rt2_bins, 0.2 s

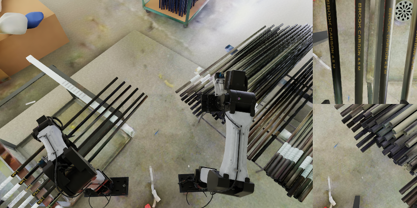R 274 -274 322, 48 -1 -87, -1 -100 1, 95. L 149 406 113, -13 10 -99, 62 78 0, 70. Camera -100 -19 978, 50 -1 -86, -4 -100 -1

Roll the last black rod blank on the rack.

0 128 128 128 128 128 128 0 140 161 153 141 138 129 13
